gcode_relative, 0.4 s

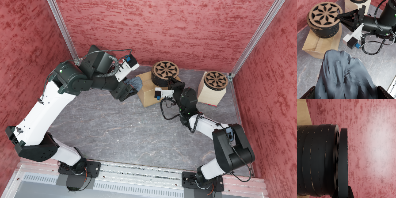R 426 -104 249, 91 42 2, -1 -1 100, 9. L 245 69 390, 47 -55 -69, -76 -65 0, 74. Camera -159 -31 904, 56 3 -83, 10 -99 3

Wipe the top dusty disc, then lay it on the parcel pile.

T1 G91 G1 X0.3 Y-1.0 Z-0.9 A0.0 B-0.1 C0.1 S0.0
T2 G91 G1 X0.5 Y-0.3 Z-1.4 A0.2 B0.1 C0.1 S32.2
